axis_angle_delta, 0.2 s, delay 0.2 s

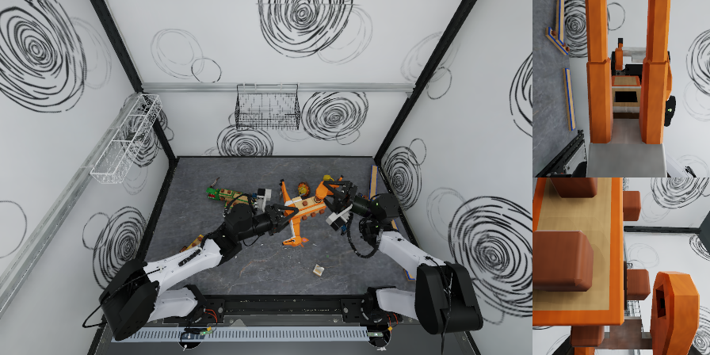R 310 -136 293, 43 89 13, -11 -9 99, 62. L 230 -27 275, 36 -93 -4, -10 -8 99, 32. Camera -126 65 886, 64 -1 -77, 0 -100 1

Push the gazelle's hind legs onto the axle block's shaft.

right gripper: 4.9
left position: 0.1 0.0 -0.2; rotation: 0.68 0.73 0.10 0.7; gripper: 1.8
